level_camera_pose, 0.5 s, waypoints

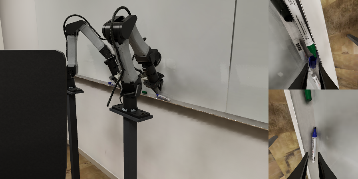R 130 280 1224, 34 81 48, 72 -55 42, 26. L -81 310 1493, 38 91 16, -85 41 -33, 28. Camera 330, 0 22 98, 100 0 0
R532570556534581548572445542026 L480578623538591516415541467028

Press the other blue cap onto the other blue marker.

R532570556534581548572445542025 L481581623534593515413537467016
